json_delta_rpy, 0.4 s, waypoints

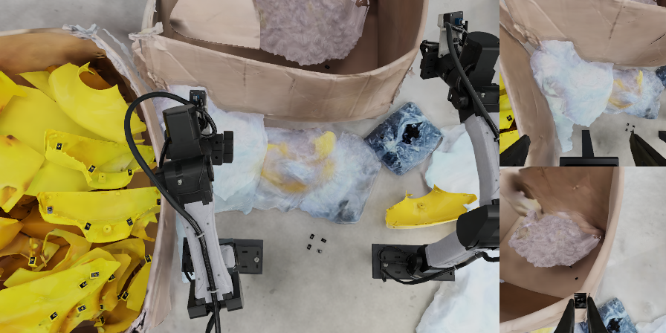R 524 -212 557, 76 20 -62, 22 -97 -4, 11. L 268 305 617, 48 -1 -88, 0 -100 1, 92. Camera 58 195 1504, 17 1 -99, 3 -100 0

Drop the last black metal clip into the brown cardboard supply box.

{"right": {"position": {"x": 42.4, "y": 38.2, "z": 1.9}, "rotation": {"roll": -0.8, "pitch": -3.0, "yaw": 1.1}, "grip": 0.06}, "left": {"position": {"x": 0.1, "y": 0.1, "z": 0.2}, "rotation": {"roll": 0.0, "pitch": -0.1, "yaw": 0.0}}}
